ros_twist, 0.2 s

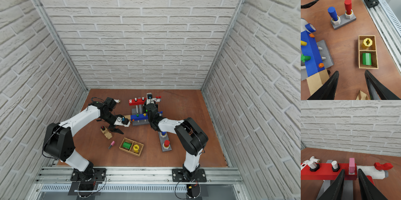R 443 -57 185, 97 15 -20, 15 -99 0, 29. L 245 106 133, -14 -59 -79, -95 30 -5, 58. Camera -140 -73 889, 64 1 -77, 1 -100 0

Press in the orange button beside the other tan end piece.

right_twist: {linear: {x: -0.148, y: 0.012, z: -0.008}, angular: {x: -0.19, y: 0.00, z: 0.00}}
right_gripper: {position: 0.029}
left_twist: {linear: {x: 0.172, y: 0.042, z: 0.030}, angular: {x: -0.14, y: -0.10, z: 0.78}}
left_gripper: {position: 0.059}
